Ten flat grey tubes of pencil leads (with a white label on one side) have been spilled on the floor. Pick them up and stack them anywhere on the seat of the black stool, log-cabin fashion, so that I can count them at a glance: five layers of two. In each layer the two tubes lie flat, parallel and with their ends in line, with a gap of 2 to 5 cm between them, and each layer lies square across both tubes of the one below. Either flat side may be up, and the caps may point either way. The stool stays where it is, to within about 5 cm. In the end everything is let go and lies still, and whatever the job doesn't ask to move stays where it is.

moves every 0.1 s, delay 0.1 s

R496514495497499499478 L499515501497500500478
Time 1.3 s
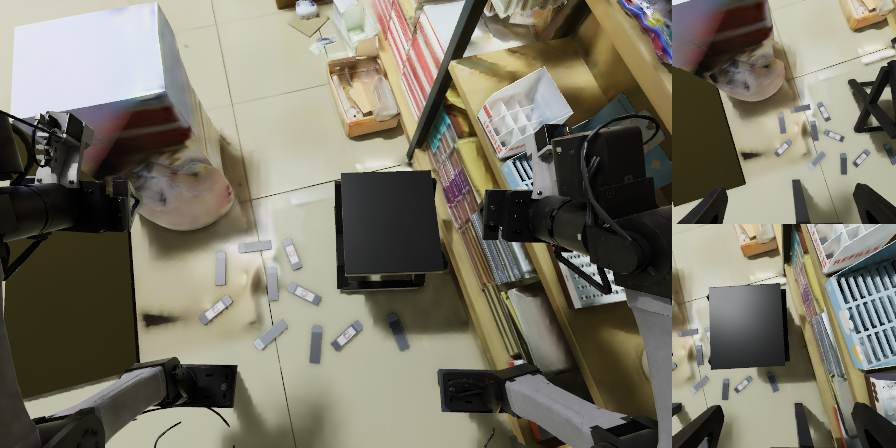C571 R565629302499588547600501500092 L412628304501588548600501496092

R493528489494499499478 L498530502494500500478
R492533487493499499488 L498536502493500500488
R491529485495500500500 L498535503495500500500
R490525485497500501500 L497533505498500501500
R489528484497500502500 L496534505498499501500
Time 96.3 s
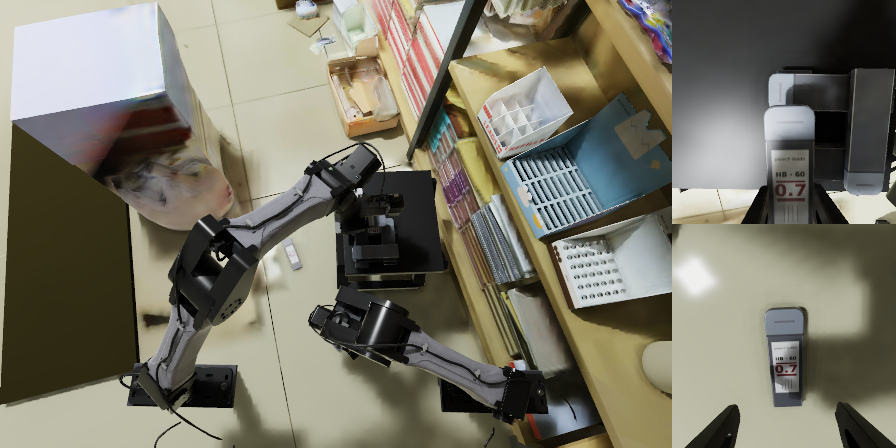C571 R508777261500600499568499426069 L514701322532595503507501400031

L510499498499501504490
L511499498499501503490
L510499499500501503490
L511499499500502503490
L511499499500502502490
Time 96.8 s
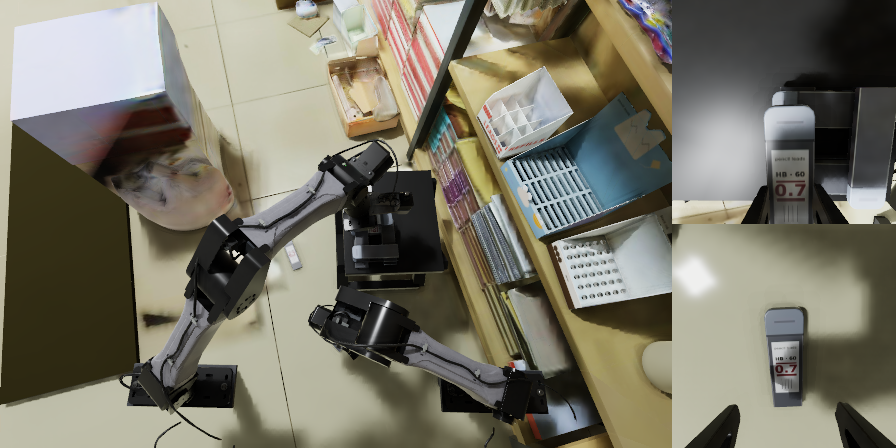C571 R508777261500600499568499426069 L517701323529596502506500400031

L509498498
L506499497
L504499497
L504499497
L505498498
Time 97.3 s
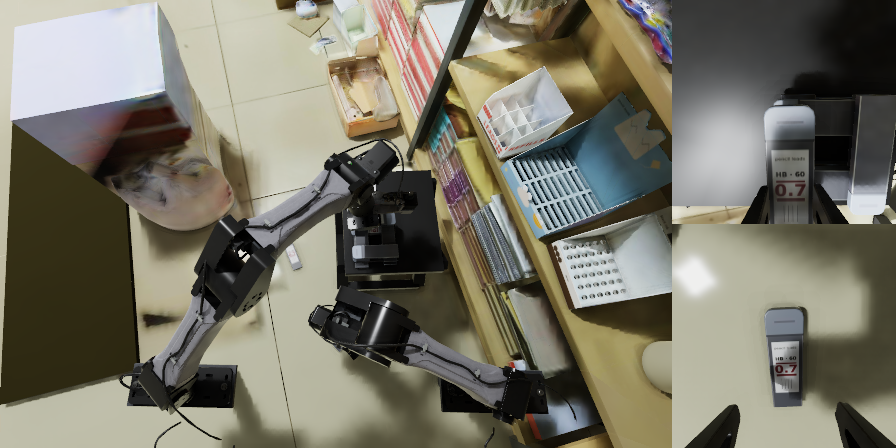C571 R508777261500600499568499426069 L519701323528596501505500400031

L505499498
L505499498
L502499498
hold
hold
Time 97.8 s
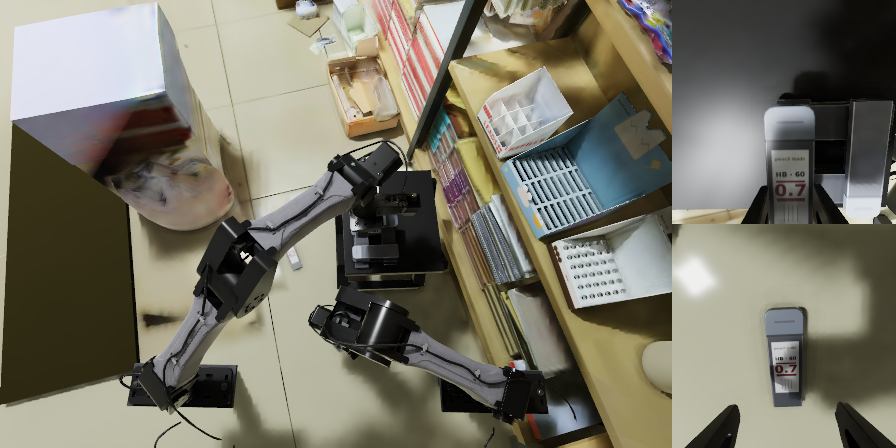C571 R508777261500600499568499426069 L520701323527596501504500400031

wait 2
R501515501500498500500 L500506501
R503530501500497500500 L501511500500501500490
R502529501500497500500 L501512500
R499525502 L500515500
R492517505501498503500 L500516500
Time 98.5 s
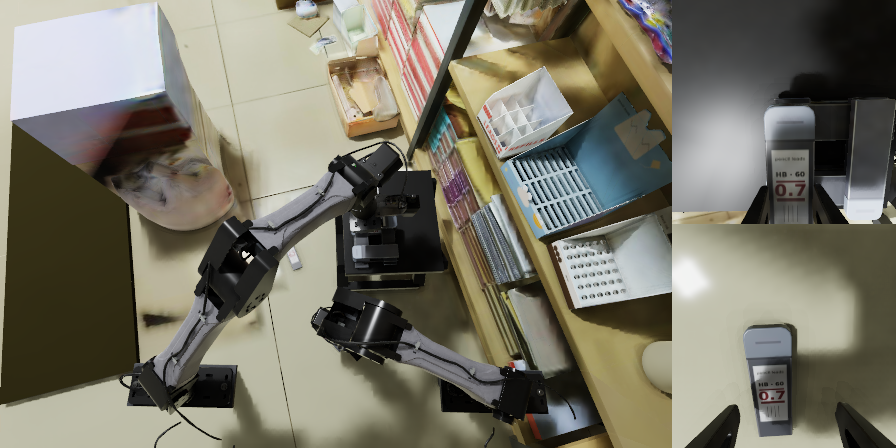C571 R511784259504600497569495428069 L520702322526596501504499400031

R487513507502499505500 L500514500
R489511506502499504500 L500515500
R493507504501499503500 L500514500
R492506505501500503500 L500512500
R493504504501500503500 L500510500
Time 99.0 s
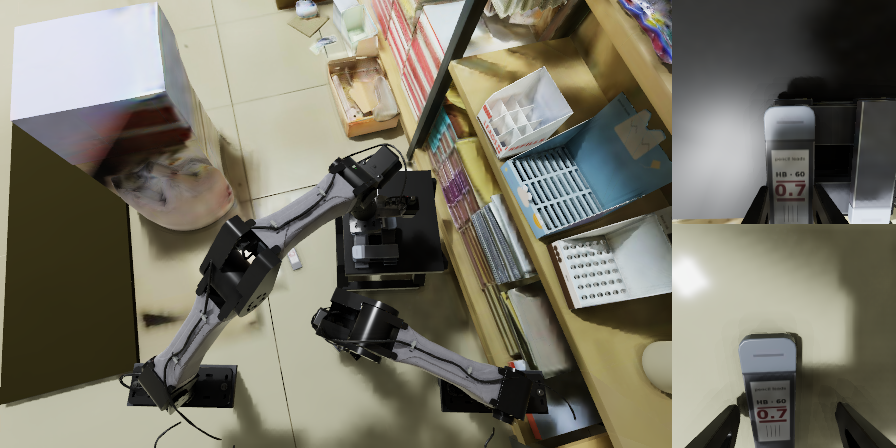C571 R510788260504600498569496428069 L520704322526596500504499400031

R493504504501500503500 L500509499
R494504504501500503500 L499509499
R495505503501500503500 L500510499
R495504503 L500507500
R495502503 L501503501
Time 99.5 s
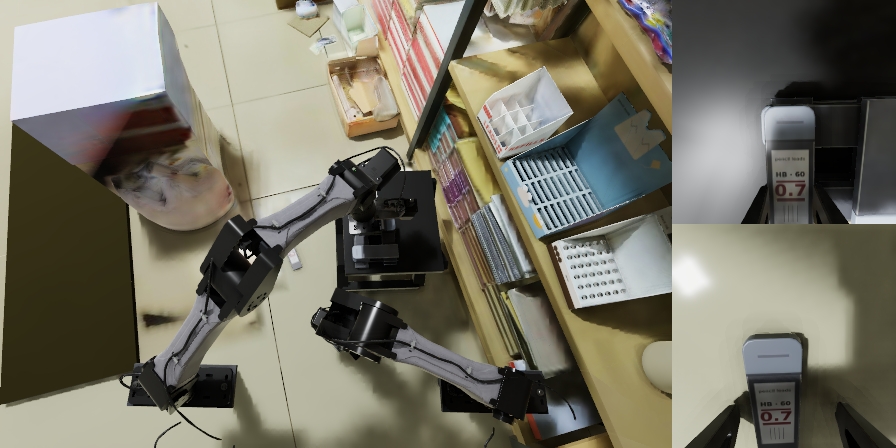C571 R510789260503600498570497428069 L519706322526597500504499400031

R496500503501500502460 L501501501501501500526
R496500503501500502460 L500501500500501500526
R497500502500500501460 L500500499500501500523
R499500501500500500469
R499500501500500500470
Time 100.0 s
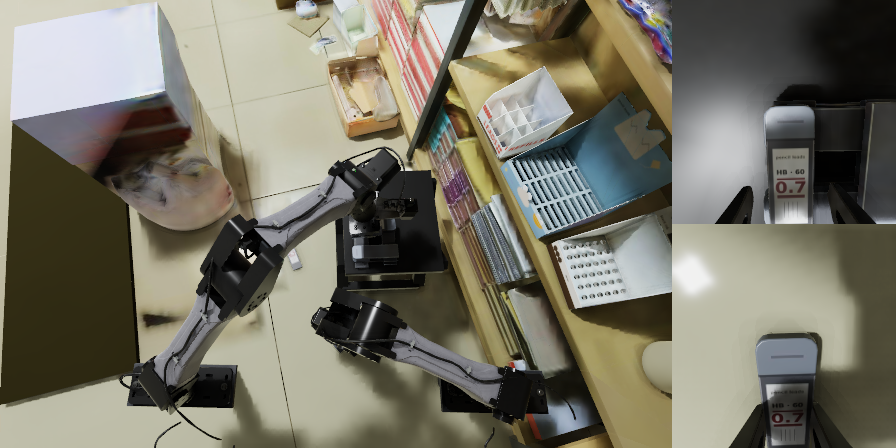C571 R509789261501600499570498428031 L520707323527596501504500400056

R500500500500500500470
R500500500500500500470
R500492500 L499484499
R500483500 L500468499
R502469500501498499490 L488466506500495501500
R500455501502497498490 L477466512500490502500
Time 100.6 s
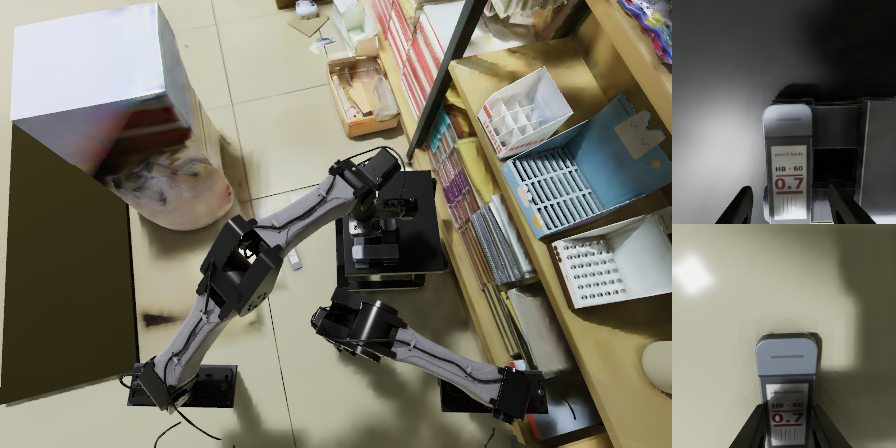C571 R509788261501600499570498428031 L520705323526596501503500400056

R495445505505496498490 L462476515500485504500
R494443507507495497490 L453476519500481505500
R497447506507494496490 L450475522501479504500
R506450502507494493490 L453474523502478503514
R510453499507493491490 L456476521502478503514
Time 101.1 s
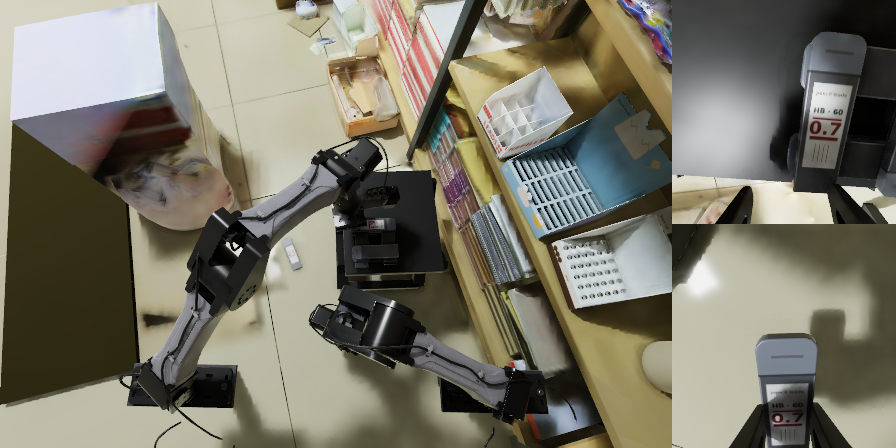C571 R509771262503600504572500431031 L505705328519598501520497402062

R511452499507492491490 L459479520503478502508
R511451500507492492490 L460481520503478502500
R511451501507492492490 L459483521503477502500
R512451502507492492490 L460484524504476502500
R512452502507492492490 L460487523504475501500
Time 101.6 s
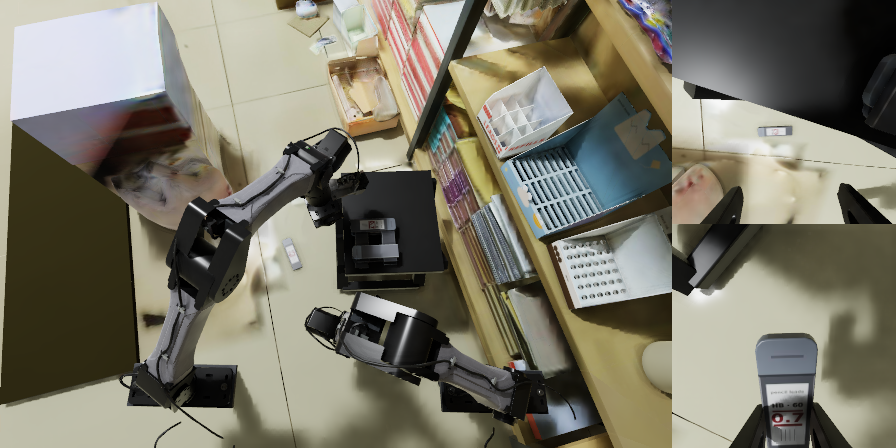C571 R511757263508599510577500436031 L490708332512599501541496409070

R514451502507492492490 L461489522504475501500
R515451502506491493490 L464492519504474501500
R515451502506491493490 L467493519505474501500
R516452503505491494490 L470499517505473501500
R516453505504490494490 L471504516505472501500
